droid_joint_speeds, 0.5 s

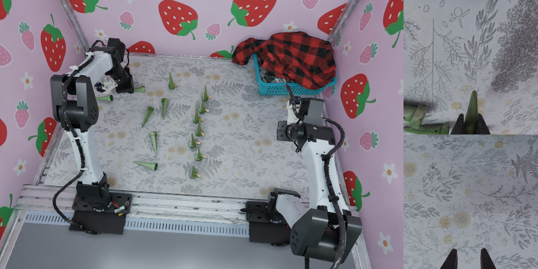R joints -7 55 46 -47 -4 -6, 259 -327 156, 56 0 -83, -1 -100 0, 22. L joints 0 121 100 -57 6 -107, 460 285 77, 21 -10 -97, 94 29 17, 12. Camera -186 -38 876, 49 1 -87, 6 -100 2

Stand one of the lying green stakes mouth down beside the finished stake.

[0.00, 0.00, 0.00, 0.00, 0.00, 0.00, 0.76, -0.02, 0.01, 0.05, -0.02, -0.03, 0.00, 1.00]
